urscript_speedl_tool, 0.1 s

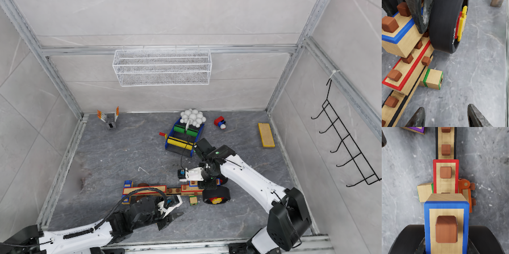R 59 787 311, -23 97 -1, -2 0 100, 31. L -34 811 218, 79 51 36, 41 1 -91, 45. Camera 912, 2 79 61, 100 -2 0

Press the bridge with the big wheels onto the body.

speedl(in_tool([0.000, -0.001, 0.018, 0.00, 0.00, 0.00]), a=5) # right
rq_move(255) # right
speedl(in_tool([0.000, 0.000, 0.000, 0.00, 0.00, 0.00]), a=5) # left
rq_move(125) # left
